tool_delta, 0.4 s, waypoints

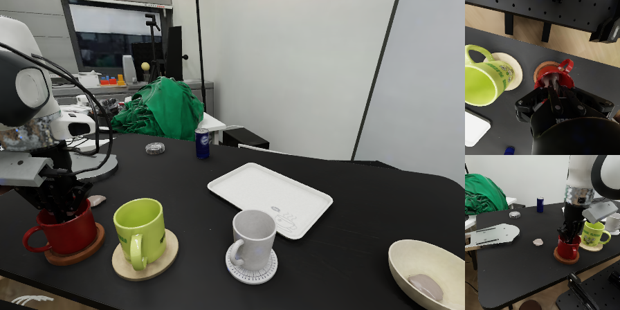R -323 321 354, 0 100 0, -100 0 4, 13. Camera 392, 1 43 90, 100 -3 0

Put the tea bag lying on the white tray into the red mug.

R502500499500500501490
